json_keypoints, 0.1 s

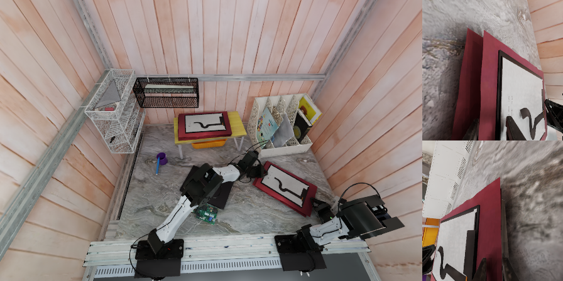R 183 -444 27, 89 11 -44, -34 -48 -81, 16. L 338 -225 40, 12 -83 -54, -33 -55 77, 26. Camera -104 103 896, 62 -4 -78, -4 -100 2
{"right": {"points": [75.9, -457.5, 79.1, 189.0, -435.5, 41.1, 177.0, -452.7, 12.3]}, "left": {"points": [323.2, -125.3, 105.0, 330.4, -237.7, 57.6, 345.7, -212.3, 22.2]}}

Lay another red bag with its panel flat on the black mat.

{"right": {"points": [76.6, -464.4, 79.6, 188.5, -444.7, 37.7, 176.9, -462.0, 11.8]}, "left": {"points": [322.7, -126.9, 110.3, 328.0, -240.4, 65.5, 343.5, -216.6, 30.0]}}
